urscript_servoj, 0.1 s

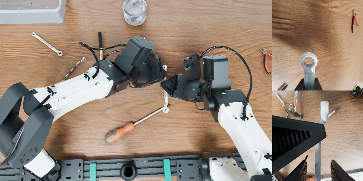R joints 6 66 32 -21 -38 26, 256 -120 122, 39 66 -64, 3 -70 -71, 29. L joints -46 102 62 -7 19 -59, 296 -110 121, 25 -68 -69, 3 -70 71, 10. Camera -19 -32 841, 34 1 -94, -1 -100 -2
servoj([0.1119, 1.1537, 0.5598, -0.3711, -0.6684, 0.4513]) # right
rq_move(181) # right
servoj([-0.8092, 1.7881, 1.0902, -0.1255, 0.3262, -1.0322]) # left
rq_move(230) # left

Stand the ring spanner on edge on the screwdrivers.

servoj([0.1290, 1.1698, 0.5610, -0.3527, -0.6533, 0.4697]) # right
rq_move(255) # left
